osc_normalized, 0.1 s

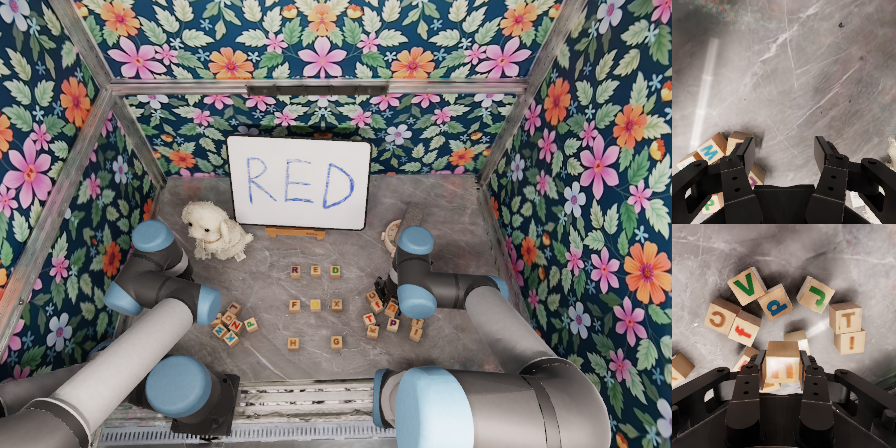R 256 -168 89, -16 5 -99, -49 -87 4, 28. L 265 386 112, 0 0 -100, 92 38 0, 53. Camera -152 -16 1115, 55 1 -84, 5 -100 2

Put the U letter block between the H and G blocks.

[-0.039, 0.084, 0.000, -0.025, -0.021, -0.213, 1.00, 0.000, 0.000, 0.000, 0.000, 0.000, 0.000, -0.26]
